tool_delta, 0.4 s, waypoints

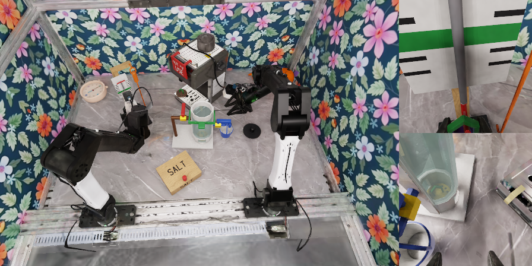R 117 756 589, -76 65 -10, -13 0 99, 39. L -299 722 589, -44 18 88, 90 6 44, 24. Camera 875, -1 85 53, 100 1 0

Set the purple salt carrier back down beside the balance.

R500500500500500500501 L505498490500502496487
